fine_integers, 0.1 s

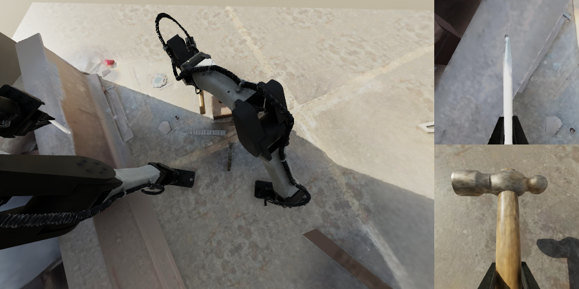R 461 170 94, 66 14 -74, 25 -97 3, 23. L 132 521 267, 15 39 -91, 92 -38 -1, 9. Camera 57 1 565, 20 9 -98, 13 -99 -6
46073,17026,9442,-28462,-3718,-11158,2343,13162,52145,26740,-23727,-15837,-5057,861

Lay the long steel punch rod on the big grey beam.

47021,18939,9357,-28083,-2968,-12102,0,10853,51195,28717,-23602,-15513,-5729,0
